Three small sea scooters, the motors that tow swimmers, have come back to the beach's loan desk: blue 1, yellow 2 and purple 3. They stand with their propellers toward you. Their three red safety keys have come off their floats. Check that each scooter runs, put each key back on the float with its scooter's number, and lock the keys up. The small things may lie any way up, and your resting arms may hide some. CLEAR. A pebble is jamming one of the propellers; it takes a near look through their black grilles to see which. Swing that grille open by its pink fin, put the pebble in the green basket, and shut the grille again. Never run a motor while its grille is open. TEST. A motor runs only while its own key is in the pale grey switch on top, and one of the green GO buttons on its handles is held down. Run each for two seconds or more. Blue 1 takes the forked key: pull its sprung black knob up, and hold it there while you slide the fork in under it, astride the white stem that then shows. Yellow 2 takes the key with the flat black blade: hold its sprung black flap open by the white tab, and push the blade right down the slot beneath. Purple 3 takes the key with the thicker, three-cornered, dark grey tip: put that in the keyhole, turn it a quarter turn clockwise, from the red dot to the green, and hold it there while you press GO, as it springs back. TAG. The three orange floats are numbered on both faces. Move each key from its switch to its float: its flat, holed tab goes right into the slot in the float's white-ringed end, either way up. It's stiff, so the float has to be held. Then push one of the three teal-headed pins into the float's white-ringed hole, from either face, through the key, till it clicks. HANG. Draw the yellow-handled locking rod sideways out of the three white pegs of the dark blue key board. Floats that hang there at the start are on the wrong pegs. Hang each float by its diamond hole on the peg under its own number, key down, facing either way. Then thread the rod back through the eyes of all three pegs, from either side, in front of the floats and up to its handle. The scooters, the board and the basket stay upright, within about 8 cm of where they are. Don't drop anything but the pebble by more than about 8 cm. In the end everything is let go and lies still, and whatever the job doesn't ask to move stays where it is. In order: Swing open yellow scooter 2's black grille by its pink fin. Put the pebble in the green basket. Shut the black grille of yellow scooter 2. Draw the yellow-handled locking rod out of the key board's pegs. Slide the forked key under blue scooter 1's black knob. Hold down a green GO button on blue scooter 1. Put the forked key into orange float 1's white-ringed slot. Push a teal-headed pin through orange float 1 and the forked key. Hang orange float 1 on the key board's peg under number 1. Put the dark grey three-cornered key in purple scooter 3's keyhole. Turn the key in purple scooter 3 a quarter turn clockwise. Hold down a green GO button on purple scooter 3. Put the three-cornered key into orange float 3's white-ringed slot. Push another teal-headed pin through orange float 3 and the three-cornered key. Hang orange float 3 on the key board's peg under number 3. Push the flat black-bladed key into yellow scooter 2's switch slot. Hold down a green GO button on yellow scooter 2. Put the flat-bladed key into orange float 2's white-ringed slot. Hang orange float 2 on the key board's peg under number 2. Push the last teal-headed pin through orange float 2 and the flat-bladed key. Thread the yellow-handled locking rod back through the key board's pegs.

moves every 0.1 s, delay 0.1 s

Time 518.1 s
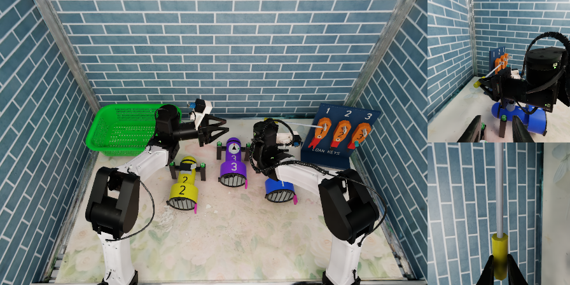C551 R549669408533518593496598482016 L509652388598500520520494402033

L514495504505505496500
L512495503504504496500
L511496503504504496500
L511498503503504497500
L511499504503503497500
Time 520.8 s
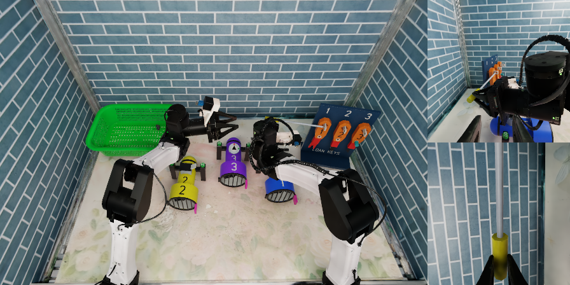C551 R550668408535517592496598483016 L517651390599492510510500401033

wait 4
R503501500
R506501501
R506501501500501500490
R508501501
R508501501
R510501501500501500490
R510501501
R512501500
R513501499
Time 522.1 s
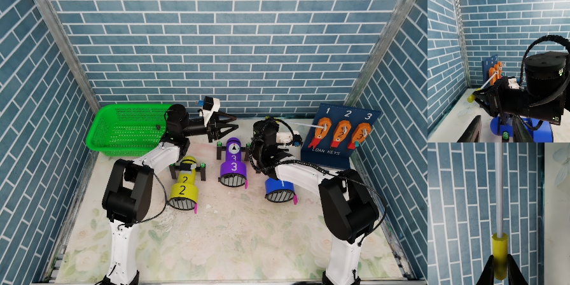C551 R550668408536517592496598483016 L517651390599492510510500401033

R512501498
R515501498
R517499497
R519498497
R521497497
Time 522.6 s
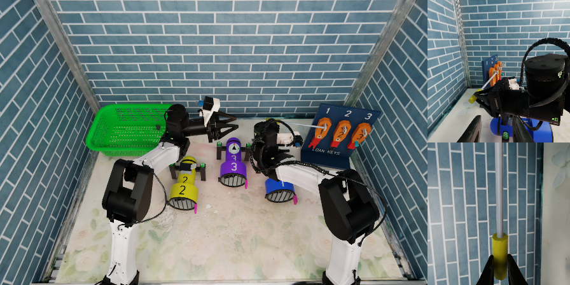C551 R551669407536518592498598482016 L517651390599492510510500401033

R500500500500500500490
R500500500
R498499500
hold
hold
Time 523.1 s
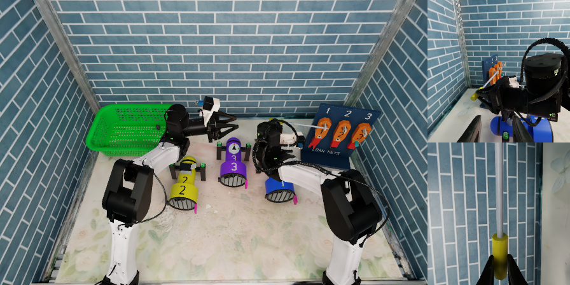C551 R554669407537517591498598482016 L517651390599492510510500401033

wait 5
R505499499
R509499499
R514499497
R516498496501500501490
R519497495
R521496495
R520496495501500503490
R517496495501499503490
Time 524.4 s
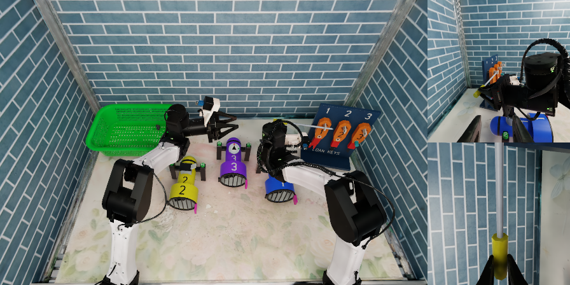C551 R558670406538517591499598482016 L517651390599492510510500401033

R515497495501499503490
R513497495
R513498495
R514498495
R513499496
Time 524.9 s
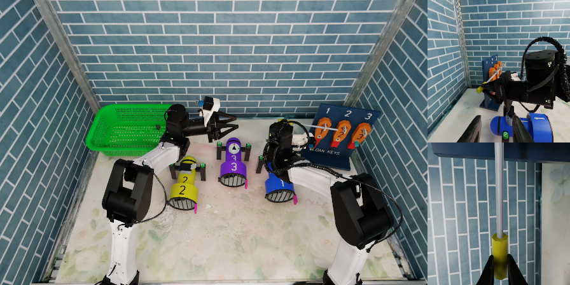C551 R562669405537518591497598482016 L517651390599492510510500401033

R510499497
R506499497
R505500497
R505500497
R505499497
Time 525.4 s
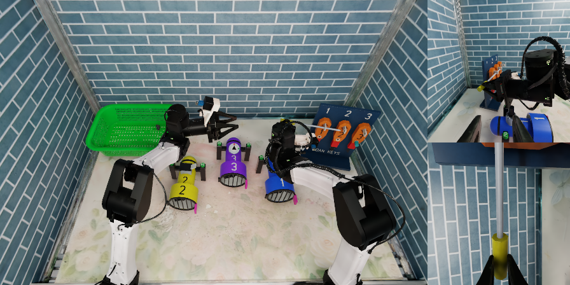C551 R564668405537517591496598483016 L517651390599492510510500401033

R504500498
R503500499
hold
hold
hold
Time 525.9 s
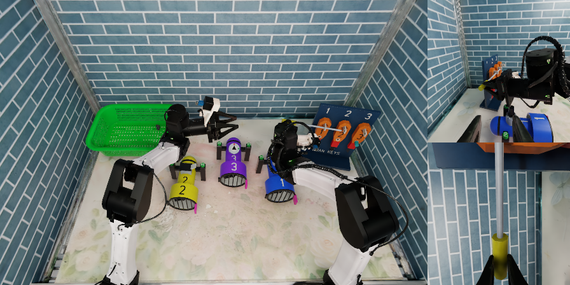C551 R565668405536518591496598483016 L517651390599492510510500401033

R501500499
R502500499500499501490
R502500498
R503499498500498501490
R503500499
R504500499
R505500499
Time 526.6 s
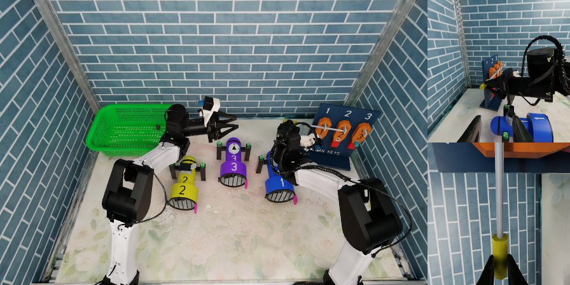C551 R566668404535518592495598483016 L517651390599492510510500401033

R505500499
R505501499
R505501499
R505501500
R506501500
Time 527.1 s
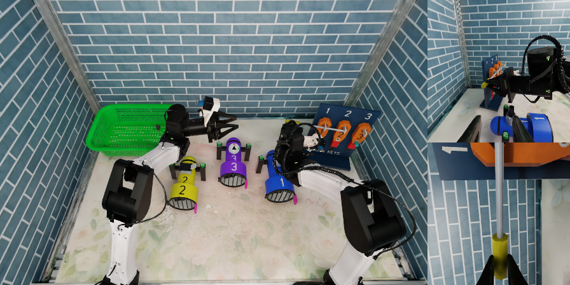C551 R568668403534518592495598483016 L517651390599492510510500401033

R508501499
R509501499
R507501499
R508501499
R508502499
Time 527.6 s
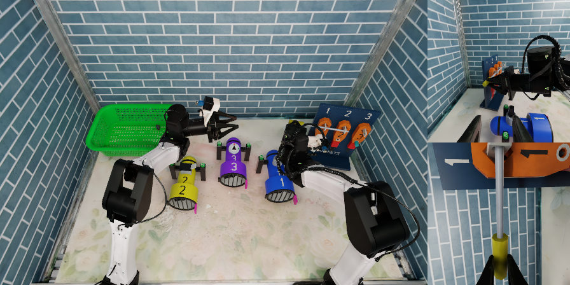C551 R571668403534518592494598483016 L517651390599492510510500401033

R508502499
R507502499
R508502499
R508502499
R508501499
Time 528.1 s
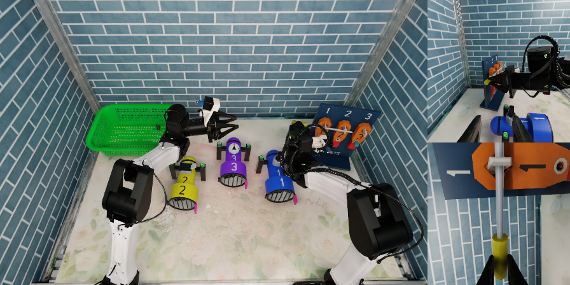C551 R574668402534518592494598483016 L517651390599492510510500401033

R508502499
R508502499
R508502499
R509502499
R508502499
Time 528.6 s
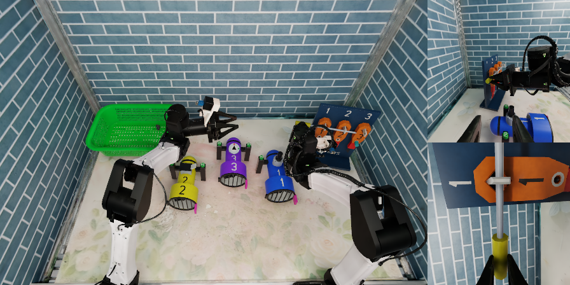C551 R577668401534518592494598483016 L517651390599492510510500401033

R509502499
R509502499
R508502499
R509502499
R510502499
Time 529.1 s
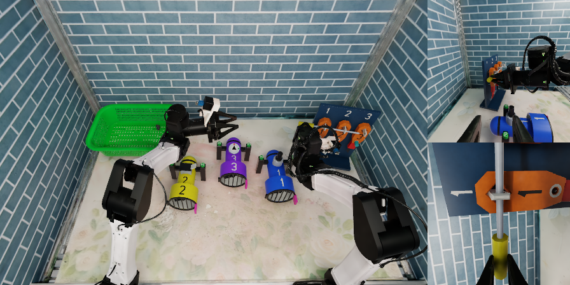C551 R580668400533518593494598483016 L517651390599492510510500401033

R510502499
R511502500
R511502500
R510502500
R512502499
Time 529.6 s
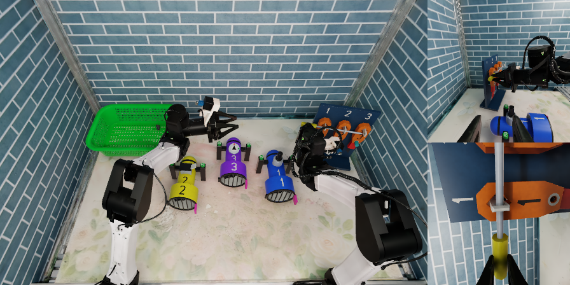C551 R582668400533518593494598483016 L517651390599492510510500401033

R512502499500501499490
R512502499
R511502500
R510502500
R511502500
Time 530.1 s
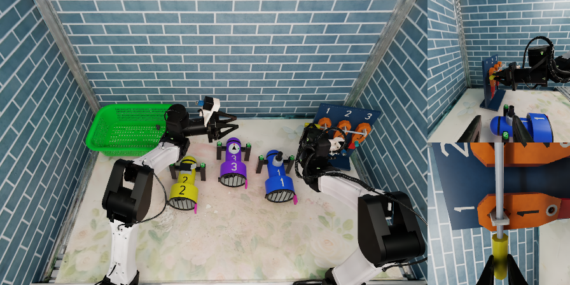C551 R585668399532518593495598483016 L517651390599492510510500401033

R513502499
R512502499
R511502500
R508502501
R506502501
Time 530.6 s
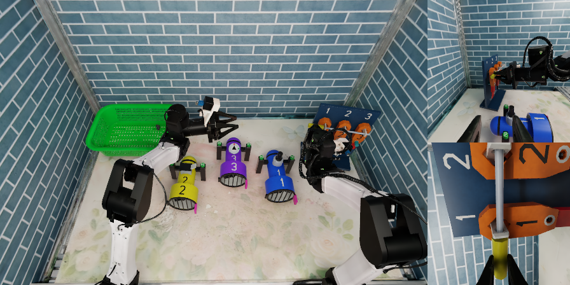C551 R588668398532518593495598483016 L517651390599492510510500401033

R505502501
R506502501
R506502501
R506501501
R506502501
R506502501
R508499500500503498490
R511496499501505497490
R514493498501506497490
R515491497502506496490
R514491497502506496490
R514491498502506496490
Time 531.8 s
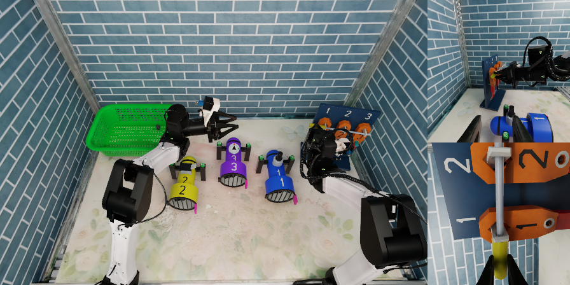C551 R589668398532518593495598483016 L517651390599492510510500401033

R514491498502506496490
R514491498502506496490
R510493498501504497490
R508494499501503498490
R505496500501502499490
R504496500
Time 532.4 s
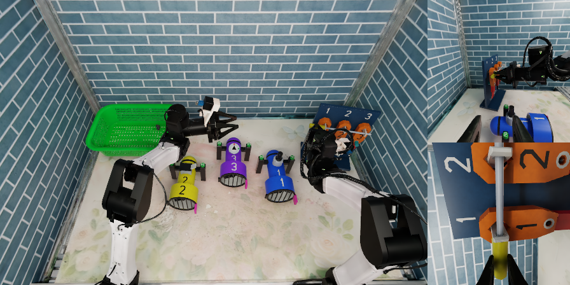C551 R589668398532518593496598483016 L517651390599492510510500401033

R502498501501501500490
R500500501500500500490
R498501502500499501490
R498501502
R498501502
R498501502
R498501502
R498501502
R499501502
R499501502
R499501501
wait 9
R499501501500500500521 L489501498498496502500
R499501501500500500521 L477502496496492505500
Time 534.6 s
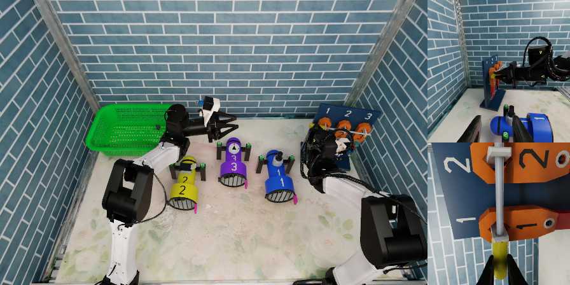C551 R589668398532518593495598483017 L517651390599492510510500401033

R498499494500500500517 L469503490494490507500
R496494487 L463496488496488507500
R494491477 L462494487497488507500
R493489469 L464500486496488508500
R492486466501500499500 L465506486495489508500
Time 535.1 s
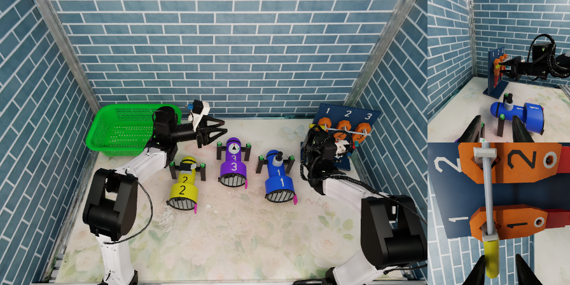C551 R588670396531520593495598481035 L506652386597501522522493403033

R492486467500499497500 L465509485494489509500
R498490470497496492500 L464510484494489509500
R502495473494493486500 L464509483494489509500
R502498475492489482500 L464510482494489509500
R501499477490486479500 L465511481494489509500
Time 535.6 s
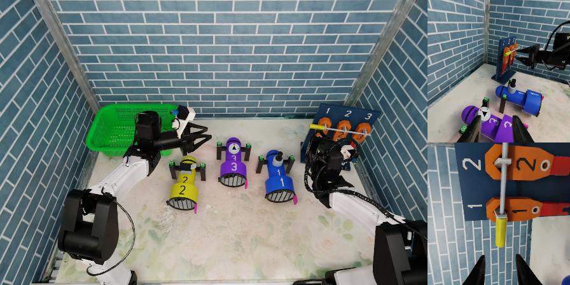C551 R586665386526519595502598480035 L492653380592513536538489408033

R499500477490484477500 L465512481494489509500
R497500476490482476500 L465513480493489509500
R496503475489481476500 L465512480493489508500
R496504475489481476500 L465513479493489508500
R494506475489481476500 L465514478493489508500
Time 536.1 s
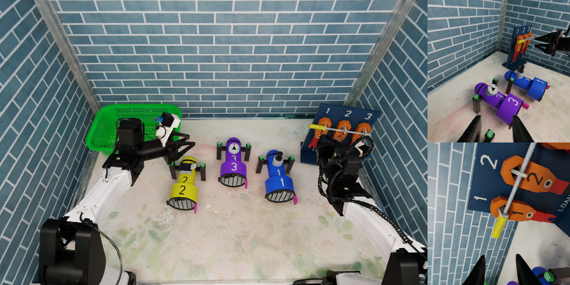C551 R589663379515524596529592473035 L478655374584525549553488416033

R494507475490481476500 L465514478493489509500
R494506474490480476500 L466514478493489509500
R495505474491480476500 L466515477493490509500
R495504473492480476500 L467516476493490508500
R494501473493479476500 L467517476492490508500
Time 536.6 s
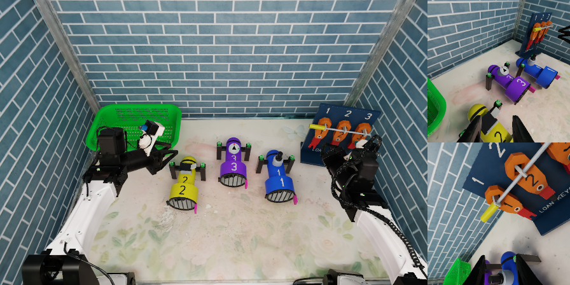C551 R591665370503534594557577470035 L465657367572536559566489426033

R494498473494479476500 L468516475492490508500
R494495474495479476500 L468515475493490508500
R494495473496478476500 L468515474493490508500
R494496472496478477500 L469516474492490508500
R494498470495478477500 L470516474492490508500
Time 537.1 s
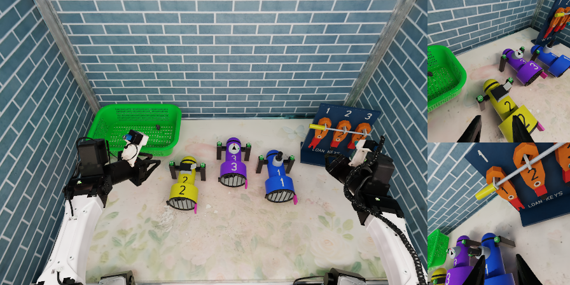C551 R592667361492544589580556479035 L451660359558547567578492438033

R494498470495478477500 L470516473492490507500
R494498469496477477500 L471516473492490507500
R494499468496477477500 L471515473492490507500
R494500467496477477500 L473515473492490507500
R493500467496476478500 L473515473492491507500
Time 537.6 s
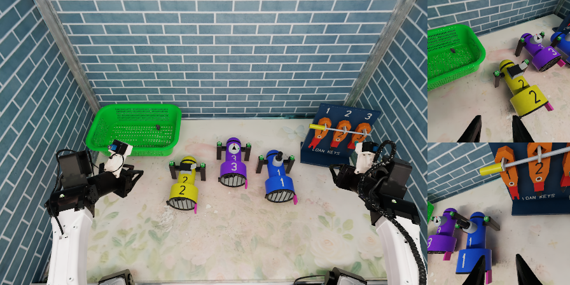C551 R594667352485554583594533496035 L438662351541557571588496452033

R493499475498482484500 L483512480494494505500
R493500476498483486500 L485512481494495504500
R492500477498484487500 L486510482495496504500
R494497478499484487500 L484509482495495504500
R493495483500487490500 L491507486497497503500
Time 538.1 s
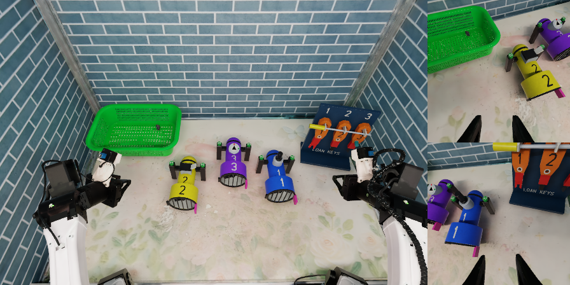C551 R595668344480562576598516513035 L429665344529564571593500463033

R493496484500489491500 L494505488497498502500
R493498485500490493500 L494504489498498502500
R494497485500491493500 L493505490498498502500
R495495486501491494500 L494504490498498502500
R494494487501491494500 L495503491
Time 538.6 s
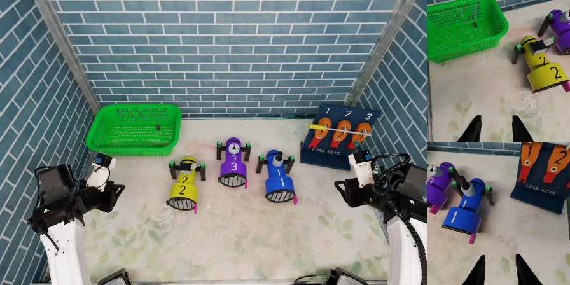C551 R596668340478566572597507523035 L425666341523567570594502467033

R494495487501491494500 L495504491498498501500
R493496488501492495500 L495503491498498501500
R493496490501494496500 L498502493
R493495492501495498500 L500501495
R493494494502496499500 L501500496
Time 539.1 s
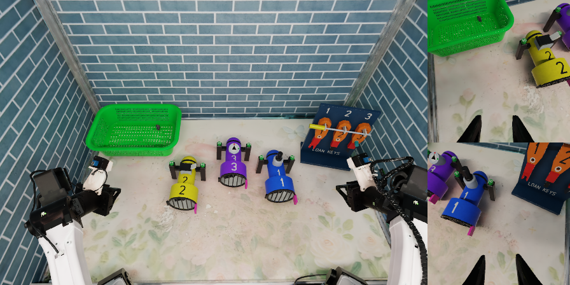C551 R596668338478568570596501529035 L423667339519569569595503470033

R494493495502497499500 L501500497
R494494495 L501500497
R494494495 L502499498
R494495496 L502499498
R496496497 L502499499
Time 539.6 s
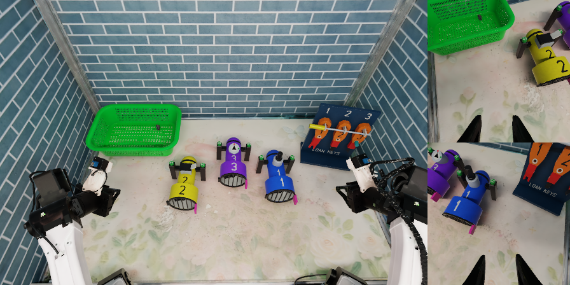C551 R595667337477568570595500531035 L423667338519570569595504470033

R497499499 L502500500
L502500500
L502500500
hold
hold
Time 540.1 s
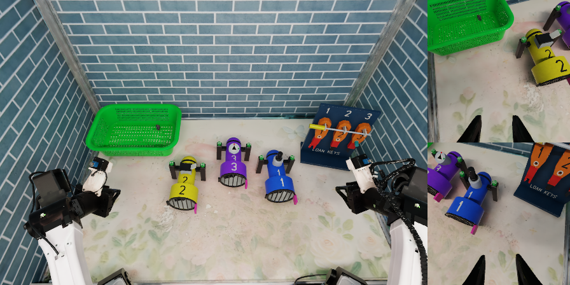C551 R595667336477567570595500532035 L423667338519570569595504470033

hold
hold
hold
hold
hold
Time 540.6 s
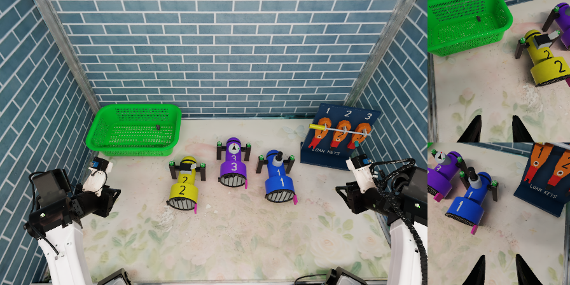C551 R595667336477567570595500532035 L423667338520569569595503470033

hold
hold
hold
hold
hold
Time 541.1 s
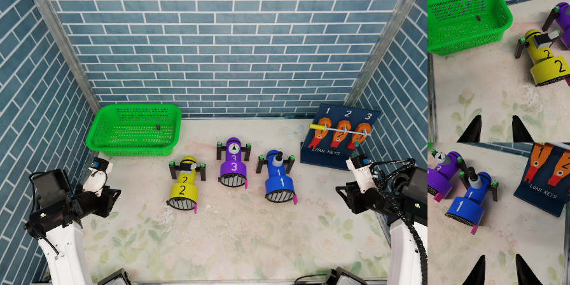C551 R595667336477567570595500532035 L423667338520569569595503470033

hold
hold
hold
hold
hold
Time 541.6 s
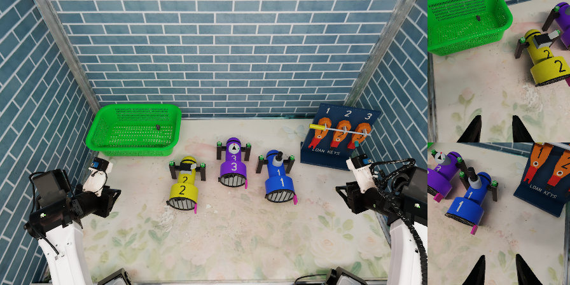C551 R595667336477567570595500532035 L423667338520569569595503470033

done
